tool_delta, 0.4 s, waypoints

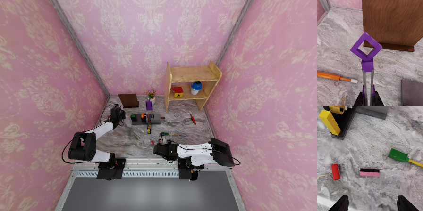R 40 816 254, -17 75 64, 96 -3 29, 63. L -357 780 517, -14 61 78, 98 -4 21, 13. Camera 898, 0 79 62, 100 0 0

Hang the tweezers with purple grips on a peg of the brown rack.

R502497508498528506501 L567508524490523509487
